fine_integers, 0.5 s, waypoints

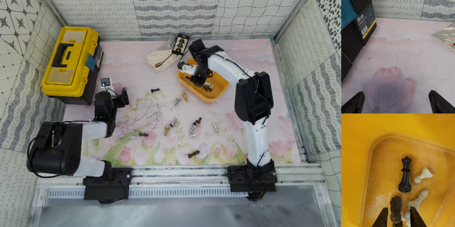R 445 -104 37, 15 5 -99, 87 -48 10, 28. L 378 293 76, 89 7 -44, 8 -100 0, 84. Camera -36 24 838, 36 1 -93, -1 -100 -2
44525,-10402,3729,26683,15848,2397,2769,37760,29269,7560,-26301,-1077,-16346,8416

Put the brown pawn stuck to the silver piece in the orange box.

42135,-10435,11295,25470,18257,2239,2700,37769,29270,7575,-26297,-1079,-16352,8420
